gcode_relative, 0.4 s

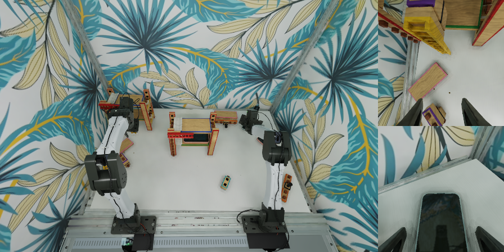R 622 -388 37, 73 -38 -56, -46 -89 1, 93. L 435 377 191, 43 27 -86, 11 -96 -24, 50. Camera -114 65 896, 62 -2 -78, -1 -100 2

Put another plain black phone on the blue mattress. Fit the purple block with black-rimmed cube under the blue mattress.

T1 G91 G1 X0.0 Y0.0 Z0.0 A0.0 B0.0 C0.0 S93.2
T2 G91 G1 X-45.8 Y29.2 Z-23.6 A-10.1 B9.3 C19.0 S51.2
